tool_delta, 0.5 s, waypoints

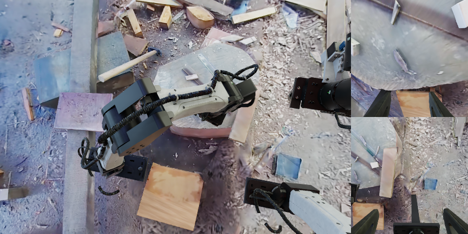R 283 527 151, 2 97 23, 98 2 -19, 86. L 32 728 166, -19 98 6, 87 20 -44, 51. Camera 991, -9 97 21, 100 10 0

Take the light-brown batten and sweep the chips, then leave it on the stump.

R417407649493471516499 L454307555571526515499
